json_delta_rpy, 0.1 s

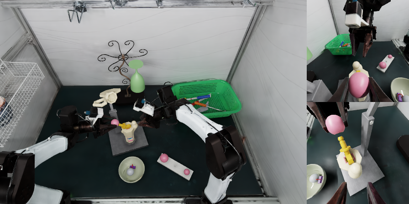R 334 -12 185, 9 78 -62, 99 -13 -3, 35. L 308 112 210, 23 -97 -11, -97 -22 -7, 35. Camera -140 -65 878, 65 0 -76, -1 -100 0

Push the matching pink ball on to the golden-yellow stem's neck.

{"left": {"position": {"x": 0.3, "y": -0.8, "z": -0.6}, "grip": 0.00}}
